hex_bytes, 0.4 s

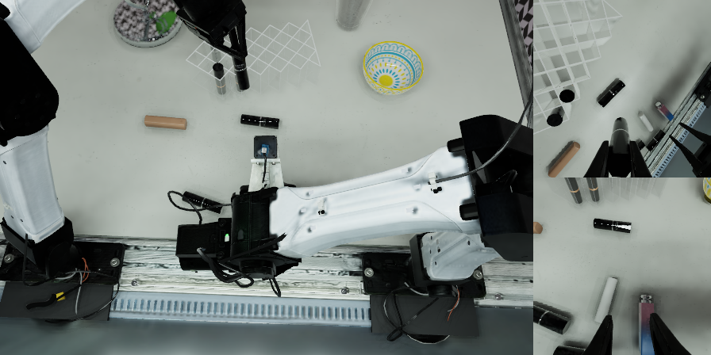R 11 611 229, 6 71 70, 100 -8 -1, 36. L -43 517 430, 43 90 -12, 59 -38 -71, 19. Camera 699, 1 92 38, 100 -1 0

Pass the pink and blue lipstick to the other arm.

7B888A8928185BF89D9BE9B55F77C8A2D8ED7F8EEA
